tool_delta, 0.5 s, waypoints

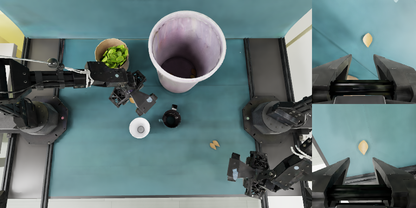R 348 790 -89, -2 100 -2, 24 2 97, 39. L -97 781 216, 3 100 2, -70 3 -71, 39. Camera 848, 1 98 22, 100 -1 0

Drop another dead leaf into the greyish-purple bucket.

R499504503497499501501 L502507510497498500502
